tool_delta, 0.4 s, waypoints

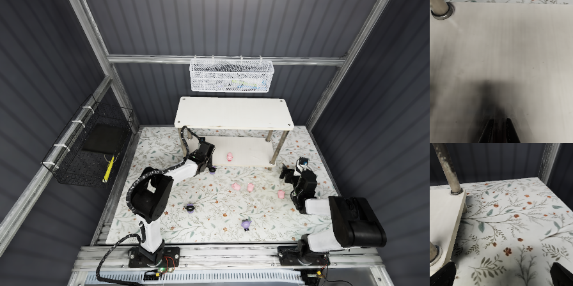R 405 789 493, 14 31 94, 99 0 -15, 94. L -55 807 558, 0 73 68, 100 0 -1, 12. Camera 885, 1 77 64, 100 -1 0

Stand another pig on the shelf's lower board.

R500500500 L508500506500504500494
